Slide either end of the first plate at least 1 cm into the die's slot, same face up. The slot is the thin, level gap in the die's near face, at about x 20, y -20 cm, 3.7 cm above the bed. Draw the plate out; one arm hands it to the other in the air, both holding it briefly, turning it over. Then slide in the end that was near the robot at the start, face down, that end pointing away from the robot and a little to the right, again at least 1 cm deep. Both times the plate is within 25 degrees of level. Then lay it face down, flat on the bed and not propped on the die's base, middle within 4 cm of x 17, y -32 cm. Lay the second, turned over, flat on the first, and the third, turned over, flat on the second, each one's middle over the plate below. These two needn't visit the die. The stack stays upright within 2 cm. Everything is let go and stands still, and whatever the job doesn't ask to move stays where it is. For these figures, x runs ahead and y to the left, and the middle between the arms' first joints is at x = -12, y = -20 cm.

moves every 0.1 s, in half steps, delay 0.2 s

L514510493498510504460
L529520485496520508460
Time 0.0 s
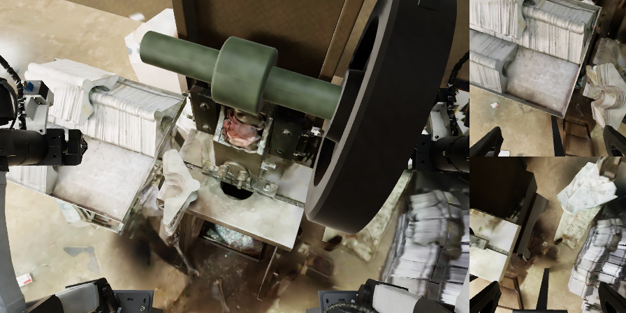C564 R593651327499589546600502498094 L417650330501587549600499499093

L562544463491544518460
L587558444489568527460
L599568429489586534468
L597572425493594536487
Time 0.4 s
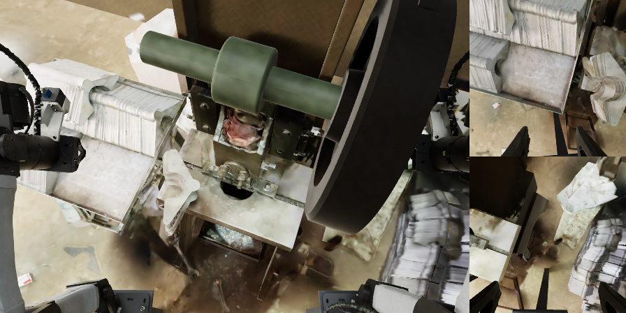C564 R593651327499589546600502498094 L423655327504590544599502486035

L590574425498598537500
L585574429502600535500
L577570432505602533500
L574568434507602529500
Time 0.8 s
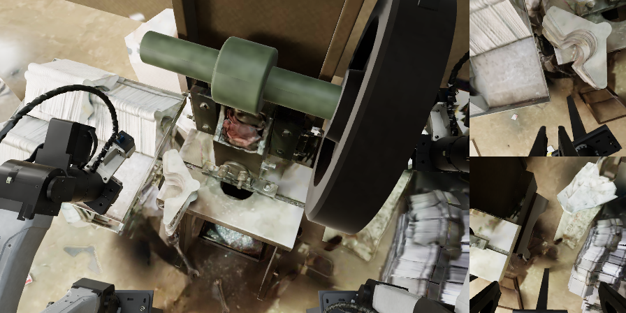C564 R593651327499589546600502498094 L442668313510593535578514439012

L570568432512604525500
L569566430514604522500
L558562449512588518500
L550558471510572515500
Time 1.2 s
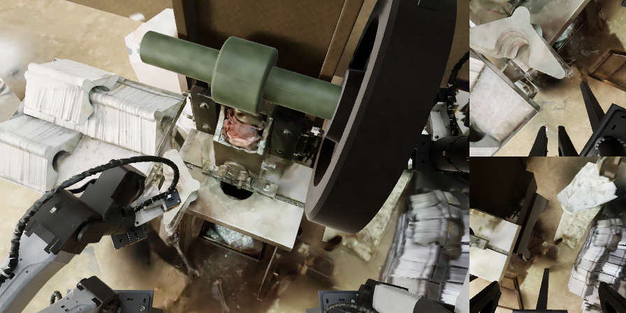C564 R593651327499589546600502498094 L455681300515595529530523407012

L533552517501536516500
L520548547495510518500
L512536554494496516500
L506524552495492511500
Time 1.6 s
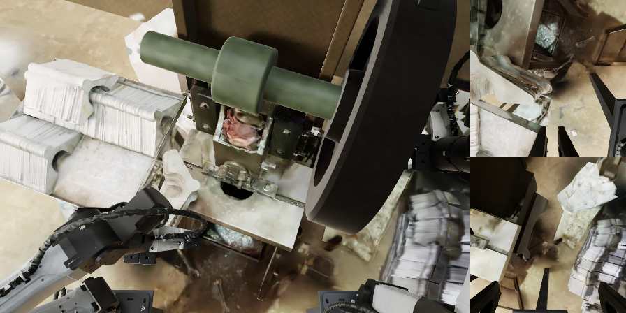C564 R593651327499589546600502498094 L462690295517595525496526403012

L505500533
L503490519
L501490509
L499492506
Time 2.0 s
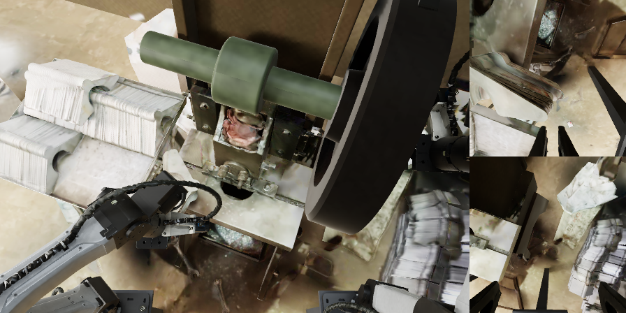C564 R593651327499589546600502498094 L463696302509597522498522402012

L498492504
L499492503
L499492503
L499492503
L499492503
L499492503
L498494501
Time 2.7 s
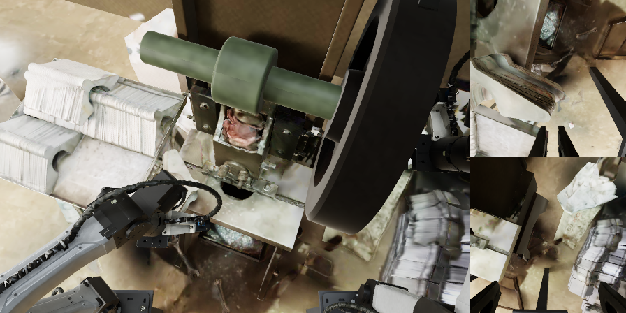C564 R593651327499589546600502498094 L463696302509597522498522402012

L496498501
L493500497
L493502497
L495502496
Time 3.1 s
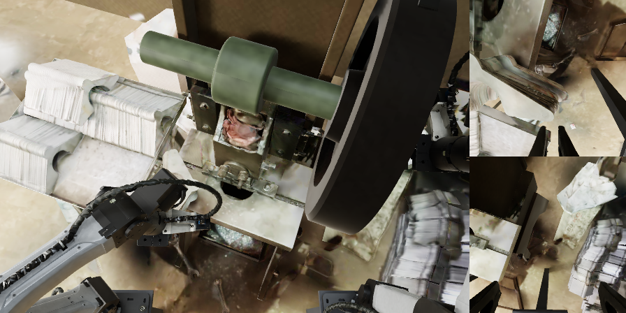C564 R593651327499589546600502498094 L464695303510597523498523403012

L495502496
L495502496
L495502496
L495502496
L495502496
L495502496
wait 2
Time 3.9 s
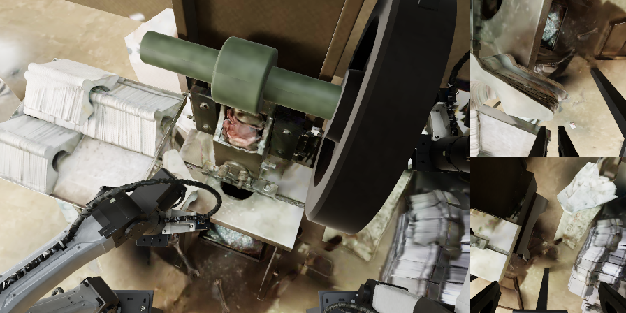C564 R593651327499589546600502498094 L463695303510597522498523403012

hold
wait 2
L499516503494498506500
L496532505489496512500
L496544508482494517500
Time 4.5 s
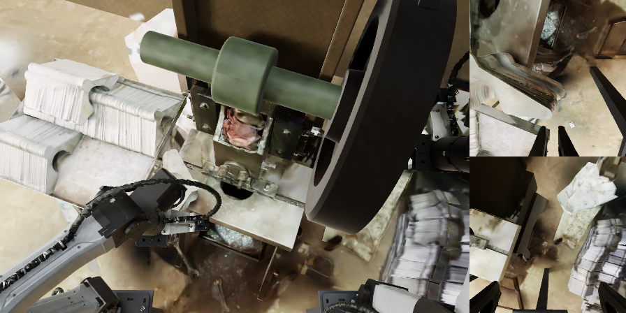C564 R593651327499589546600502498094 L463695302509597522497522402012

L497544509482494517500
L501528516488494511500
L504512524494492506500
L502512528496490505500
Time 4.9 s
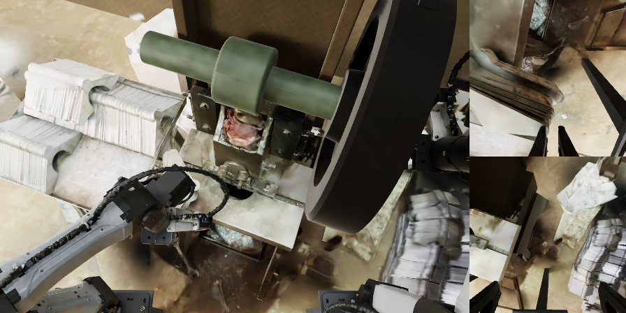C564 R593651327499589546600502498094 L462701303500599513498513401012

L500512529498490504500
L500508529498490501500
L500506529500490500500
L500488524502494496500
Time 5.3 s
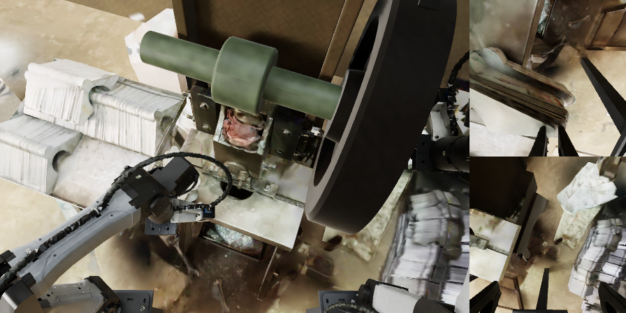C564 R593651327499589546600502498094 L463701307498599511502511401012

L500472522504498492500
L501468526493506493540
L501470533481514496540
L502490525481516496540
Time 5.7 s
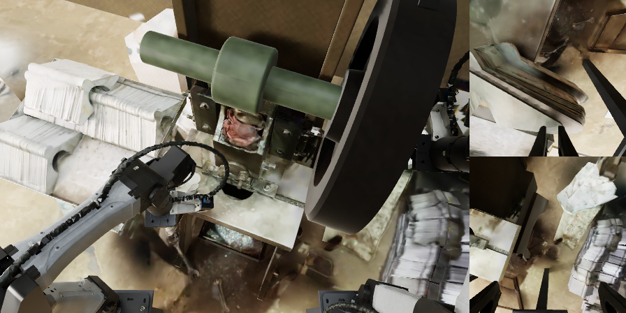C564 R593651327499589546600502498094 L462699312499599512506512401021

L501512509486516497531
L501514490491512497521
L502510489493508497506
L502510489493504497500
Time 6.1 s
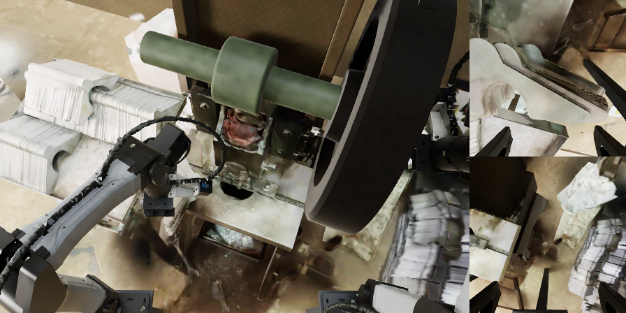C564 R593651327499589546600502498094 L462697318501600508501508400079

L502510489493502497500
L502510489493502497500
L502510489494502499500
L501510487494502499500
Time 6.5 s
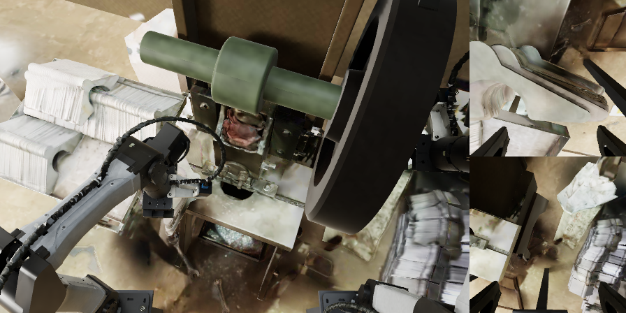C564 R593651327499589546600502498094 L462697318502600507499507400082

L502510489
L502510489
L502510489
L502510489
L502510489
L502508489
L502506492
L502504496
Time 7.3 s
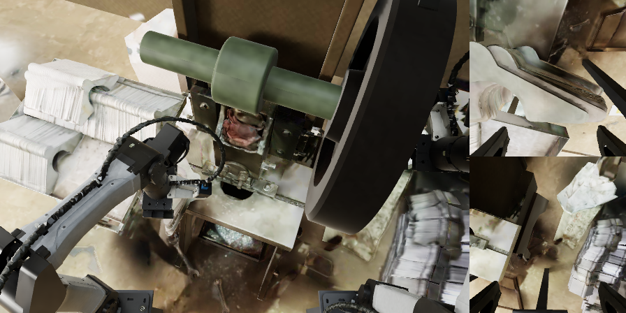C564 R593651327499589546600502498094 L462697318502600506499506400082

L502502496
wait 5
L499510498497500502500
L498516501493502504500
L498524501492502506500
L498526501490502507500
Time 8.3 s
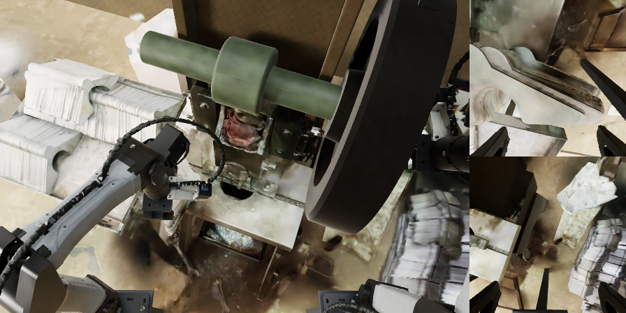C564 R593651327499589546600502498094 L462698317502600505499505400082

L499522503492502506500
L499518503493500504500
L499510503
L499508503
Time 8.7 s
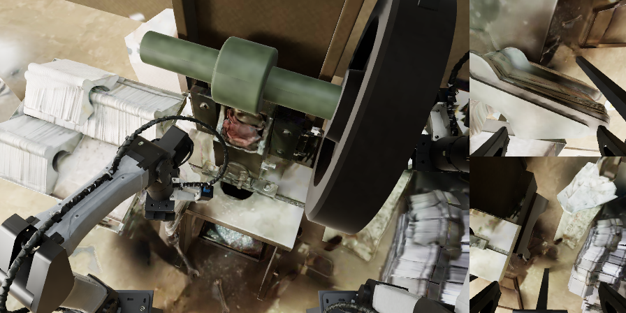C564 R593651327499589546600502498094 L462702317499600499498499400082

L499508503
L499508503
L499506503
L499506503
L499506503
